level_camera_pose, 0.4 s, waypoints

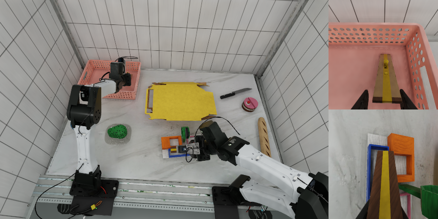R 118 768 310, -52 81 28, -8 -37 92, 28. L -225 778 755, 4 61 79, 100 -1 -4, 45. Camera 856, 1 83 56, 100 -1 0
R529692328448581528492463592028 L444694439504561579600499496045

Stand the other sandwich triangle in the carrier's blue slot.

R529692328448581528492463592000 L442680417518574565596503471046
